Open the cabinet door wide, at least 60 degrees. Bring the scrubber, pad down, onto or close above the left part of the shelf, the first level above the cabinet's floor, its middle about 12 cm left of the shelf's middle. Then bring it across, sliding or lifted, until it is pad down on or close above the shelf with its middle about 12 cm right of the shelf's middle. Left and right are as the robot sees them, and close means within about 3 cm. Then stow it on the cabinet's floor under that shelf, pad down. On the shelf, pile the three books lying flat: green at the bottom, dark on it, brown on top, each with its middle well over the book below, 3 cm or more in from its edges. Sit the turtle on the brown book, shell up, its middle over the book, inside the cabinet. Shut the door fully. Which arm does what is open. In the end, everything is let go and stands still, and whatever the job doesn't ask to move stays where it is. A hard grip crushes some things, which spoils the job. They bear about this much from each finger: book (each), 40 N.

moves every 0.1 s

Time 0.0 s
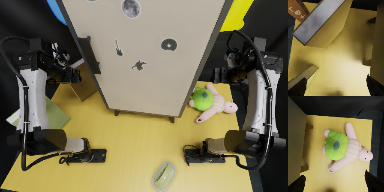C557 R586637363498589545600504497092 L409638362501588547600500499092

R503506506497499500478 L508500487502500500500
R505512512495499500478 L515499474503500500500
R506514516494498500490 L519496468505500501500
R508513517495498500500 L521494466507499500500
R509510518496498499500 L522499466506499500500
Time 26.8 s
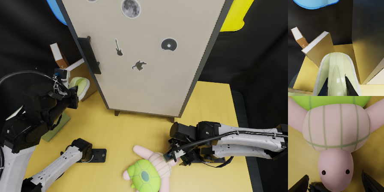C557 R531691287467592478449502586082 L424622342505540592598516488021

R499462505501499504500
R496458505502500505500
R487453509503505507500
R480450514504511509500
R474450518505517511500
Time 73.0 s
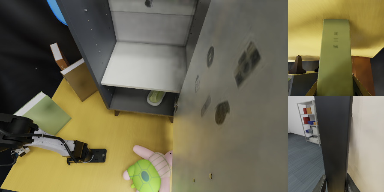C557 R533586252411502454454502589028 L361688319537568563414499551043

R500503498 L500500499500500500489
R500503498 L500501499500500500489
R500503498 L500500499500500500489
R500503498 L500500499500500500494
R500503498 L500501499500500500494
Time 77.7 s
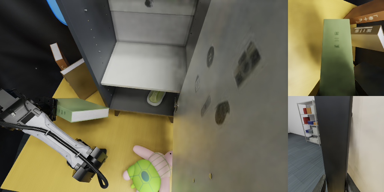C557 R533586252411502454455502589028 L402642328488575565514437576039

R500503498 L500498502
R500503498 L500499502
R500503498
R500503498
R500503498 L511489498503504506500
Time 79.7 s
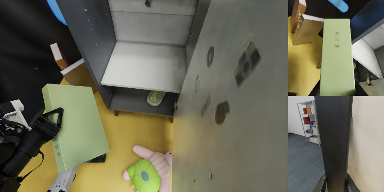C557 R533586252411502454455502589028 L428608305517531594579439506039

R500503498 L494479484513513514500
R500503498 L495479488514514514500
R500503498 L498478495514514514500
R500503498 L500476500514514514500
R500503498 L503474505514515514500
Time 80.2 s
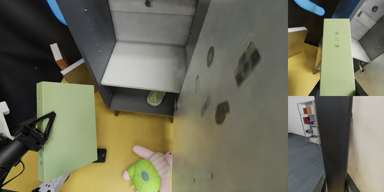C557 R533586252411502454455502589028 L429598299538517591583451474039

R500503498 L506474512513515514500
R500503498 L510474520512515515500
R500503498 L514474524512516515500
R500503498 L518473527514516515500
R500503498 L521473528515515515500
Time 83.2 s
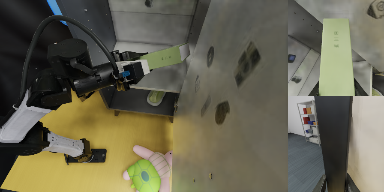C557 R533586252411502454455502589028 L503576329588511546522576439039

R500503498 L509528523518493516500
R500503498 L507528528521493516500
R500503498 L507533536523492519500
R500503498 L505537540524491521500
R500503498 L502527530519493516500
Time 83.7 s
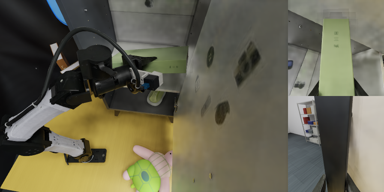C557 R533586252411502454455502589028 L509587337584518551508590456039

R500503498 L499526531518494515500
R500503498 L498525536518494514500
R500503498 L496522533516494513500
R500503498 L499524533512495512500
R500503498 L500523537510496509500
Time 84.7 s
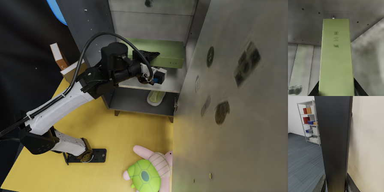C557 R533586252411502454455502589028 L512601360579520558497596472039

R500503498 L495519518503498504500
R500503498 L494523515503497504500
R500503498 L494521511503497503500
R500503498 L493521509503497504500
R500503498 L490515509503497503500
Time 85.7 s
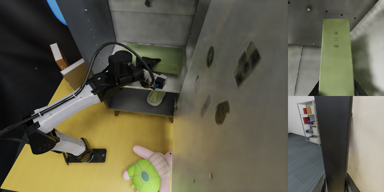C557 R533586252411502454455502589028 L514612363580521557494596473039

R500503498 L486504506503496502500
R500503498 L486503506502496502500
R500503498 L487503506502496502500
R500503498 L487503506502496502500
R500503498 L487503506502496501500
R500503498 L488503506502496501500
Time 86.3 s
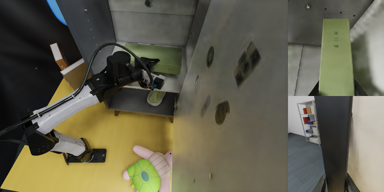C557 R533586252411502454455502589028 L512612364579521557494596474039

R500503498 L492503505502496501500
R500503498 L496502504501497501500
R500503498 L498502503
R500503498 L498501503
R500503498 L499501502
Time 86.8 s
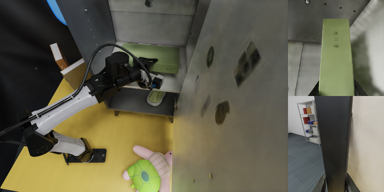C557 R533586252411502454455502589028 L511613364578520559494596474039

R500503498
R500503498
R500503498
R500503498
R500503498 L500501500500500500533
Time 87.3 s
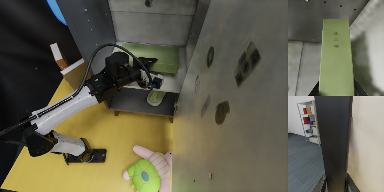C557 R533586252411502454455502589028 L511613365577520560494597475047

R500503498 L500501500500500500533
R500503498 L501501499499501500517
R500503498 L502500498
R500503498 L501499498
R500503498 L502498498
R500503498 L502496499
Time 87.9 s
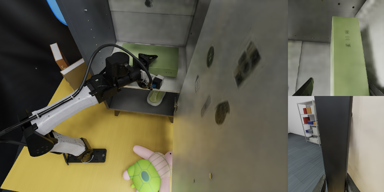C557 R533586252411502454455502589028 L510613365577521560493597475071

R500503498 L502492500500501498500
R500503498 L503492501497501498500
R500503498 L503493502494501499500
R500503498 L503492503492501498500
R500503498 L504490504491501497500
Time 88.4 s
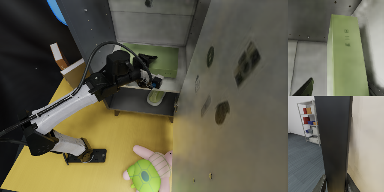C557 R533586252411502454455502589028 L510615365576527559490595469071

R500503498 L505492504490501498500
R500503498 L505493504490501498500
R500503498 L505494502489501497500
R500503498 L505495501489501497500
R500503498 L503497497488501497500
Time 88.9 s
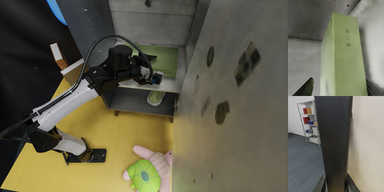C557 R533586252411502454455502589028 L509616365574537555488589456071

R500503498 L500498493488501497500
R500503498 L499495484491501497500
R500503498 L500490476495501495500
R500503498 L497484467498501495500
R500503498 L495481461500501495500
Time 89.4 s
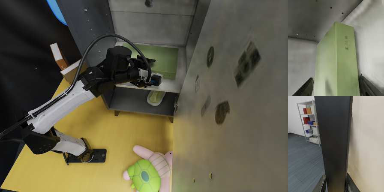C557 R533586252411502454455502589028 L508615358575540552490586450071

R500503498 L484483462498500495500
R500503498 L476489468496498496500
R500503498 L479496478495498498500
R500503498 L477499482494498498500
R500503498 L473503484492497498500
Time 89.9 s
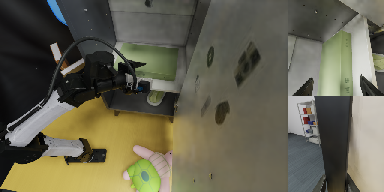C557 R533586252411502454455502589028 L498608346577537553494585448071

R500503498 L467503483491497498500
R500503498 L477501487493498498500
R500503498 L476501491492497497500
R500503498 L473506491490497498500
R500503498 L466505488489497497500
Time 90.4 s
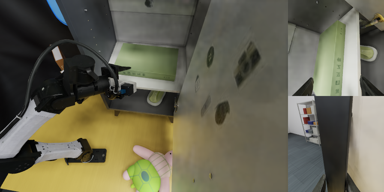C557 R533586252411502454455502589028 L483608341574540554499581441071

R500503498 L478502489492499496500
R500503498 L479503488492499496500
R500503498 L475508488490498497500
R500503498 L468510488488497497500
R500503498 L467509487488495496500
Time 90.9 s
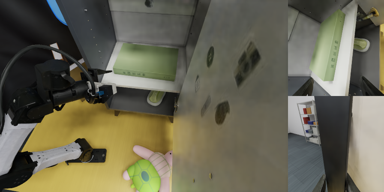C557 R533586252411502454455502589028 L467608336571541557509576435071

R500503498 L468508484487495495500
R500503498 L473507486488496495500
R500503498 L475506489488494494500
R500503498 L476504489488492493500
R500503498 L478502494489491493500
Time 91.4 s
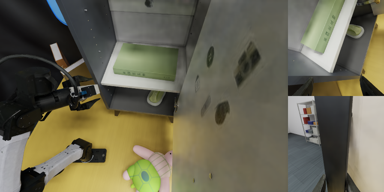C557 R533586252411502454455502589028 L450614333560550562525562426071

R500503498 L481499500490491492500
R500503498 L482500510491492492500
R500503498 L483501520490494492500
R500503498 L491500520493499493500
R500503498 L489499522495500493500
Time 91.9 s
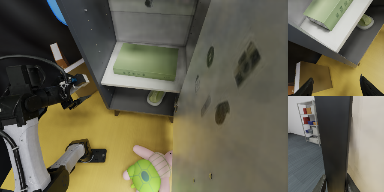C557 R533586252411502454455502589028 L439618338550557565546546424071

R500503498 L484498522496498493500
R500503498 L479497525497496493500
R500503498 L479499530496498493500
R500503498 L480500532495499493500
R500503498 L481500532495499494500
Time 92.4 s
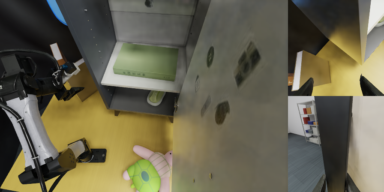C557 R533586252411502454455502589028 L427621349547560564557535426071

R500503498 L482501534495499494500
R500503498 L484501535495498494500
R500503498 L485501535495498495500
R500503498 L485503538493497494500
R500503498 L486503539493496495500
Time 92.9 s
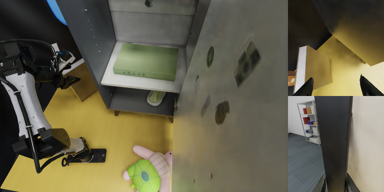C557 R533586252411502454455502589028 L419625363548564560562523425071

R500503498 L487506542493496495500
R500503498 L492505530494497496500
R500503498 L495506531494497496500
R500503498 L496506535494497496500
R500503498 L494509542493496495500
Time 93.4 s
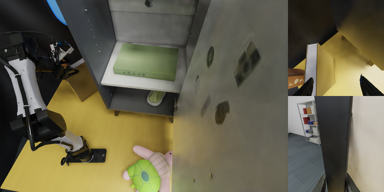C557 R533586252411502454455502589028 L413628377547568557567515427071

R500503498 L496510532493497495500
R500503498 L497510532494497495500
R500503498 L499508533495497496500
R500503498 L500510536495497496500
R500503498 L501509526495498496500
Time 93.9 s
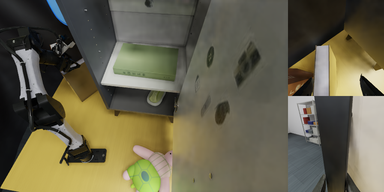C557 R533586252411502454455502589028 L410634389547571553571506430071

R500503498 L502508522496498497500
R500503498 L503505521497498497500
R500503498 L504506521497499497500
R500503498 L503508520497499497500
R500503498 L503507517497499497500
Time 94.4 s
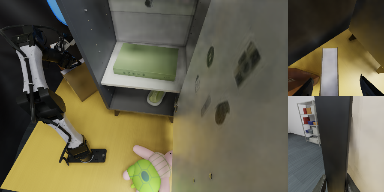C557 R533586252411502455455502589028 L408636395546572552573502432071

R500503498 L504505515498500497500
R500503498 L505504514
R500503498 L506505514498500498500
R500503498 L506506514498500498500
R500503498 L506505513
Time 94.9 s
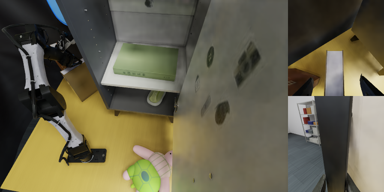C557 R533586252411502455455502589028 L408638398545573551575500433071

R500503498 L505504510
R500503498 L505503508
R500503498 L506502507
R500503498 L506502507
R500503498 L506502507
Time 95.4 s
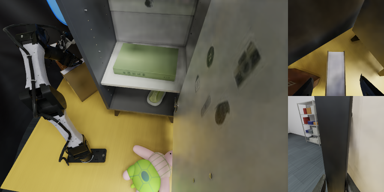C557 R533586252411502455455502589028 L408639399545573551575500434071

R500503498 L505502506
R500503498 L504500504
R500503498 L503498502
R500503498 L502498500
R500503498 L502499500
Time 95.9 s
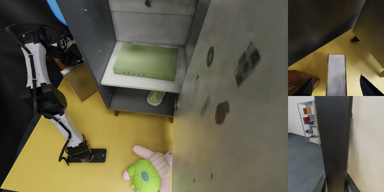C557 R533586252411502455455502589028 L409639401546573551574499433071

R500503498
R500503498
R500503498
R500503498
R500503498 L503507503
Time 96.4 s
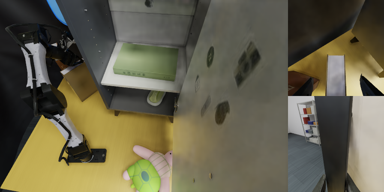C557 R533586252411502455455502589028 L409638401547572551574500433071

R500503498 L506514506500500499500
R500503498 L509522506
R500503498 L509522501496500498500
R500503498 L507514499
R500503498 L506510498
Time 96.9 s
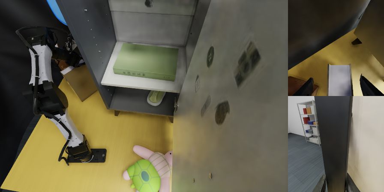C557 R533586252411502455455502589028 L412646406548572551573499432071

R500503498 L505510497
R500503498 L504510496
R500503498 L504507495
R500503498 L503503495
R500503498 L503502494
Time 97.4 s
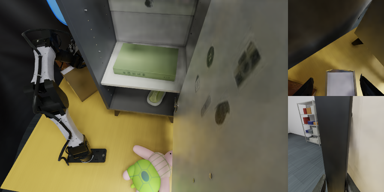C557 R533586252411502455455502589028 L413650407549572550573497432071

R500503498 L502502495
R500503498 L501502494
R500503498 L501500493
R500503498 L500498492
R500503498 L500497492
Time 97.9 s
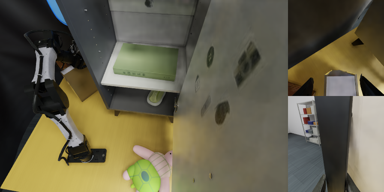C557 R533586252411502455455502589028 L414652408550572549573496432071

R500503498 L499496492
R500503498 L499496492
R500503498 L499496494
R500503498 L499498497
R500503498 L499501499
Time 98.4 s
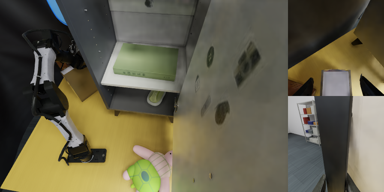C557 R533586252411502455455502589028 L414650406548572550574498432071

R500503498 L499503499
R500503498 L500502500
R500503498 L500501500
R500503498
R500503498 L500500500500500500494
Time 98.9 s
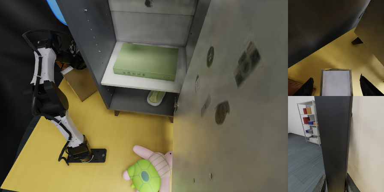C557 R533586252411502455455502589028 L414650406548572550574498433070

R500503498 L500500500500500500494
R500503498 L500500500500500500489
R500503498 L500500500500500500489
R500503498 L500500500500500500489
R500503498 L500500500500500500489
